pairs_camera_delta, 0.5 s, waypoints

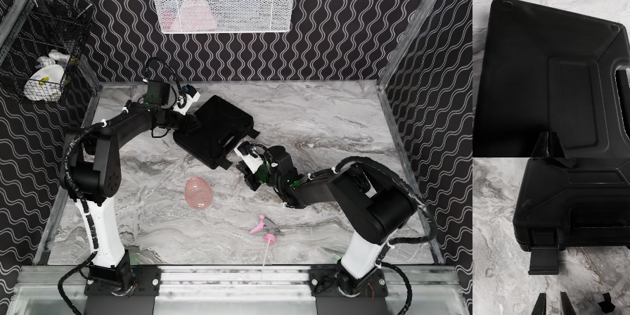R 15 26 903, -67 -22 71, 62 -68 38, 11. L -132 -113 966, 60 3 80, 74 37 -57, 4. Camera 852, -2 -51 -86

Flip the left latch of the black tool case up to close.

R: position x=+0 y=+15 z=+5 rotation rx=-1.3 ry=+0.3 rz=-0.3 grip=-1 | L: position x=-6 y=+3 z=+17 rotation rx=-1.5 ry=+0.4 rz=-0.7 grip=-1
